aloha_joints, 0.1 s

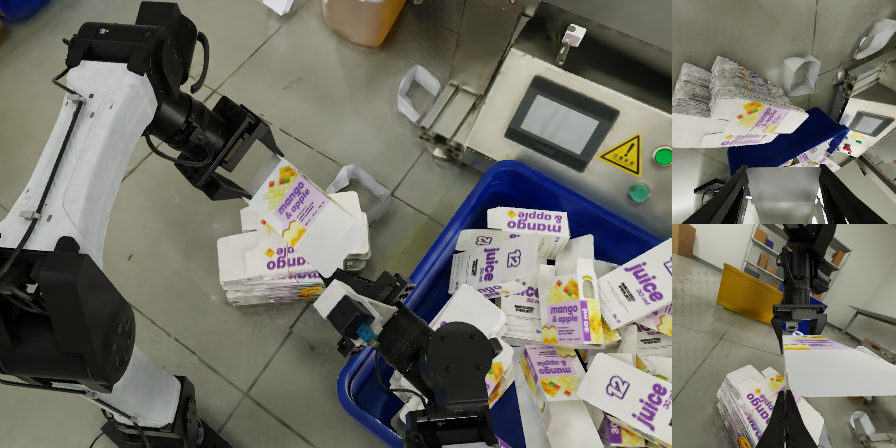R joints 43 94 41 56 -41 -24, 244 155 231, 10 99 3, 90 -11 43, 3. L joints 33 92 89 -81 33 -50, 303 304 214, 37 -41 -84, 90 -8 43, 63. Camera 59 -5 802, 37 28 -89, 61 -79 0
[0.568, 1.609, 1.551, -1.408, 0.576, -0.864, 0.67, 0.749, 1.635, 0.708, 0.973, -0.724, -0.424, 0.03]

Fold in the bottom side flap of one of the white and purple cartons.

[0.569, 1.610, 1.552, -1.405, 0.566, -0.857, 0.63, 0.746, 1.635, 0.709, 0.986, -0.743, -0.422, 0.02]
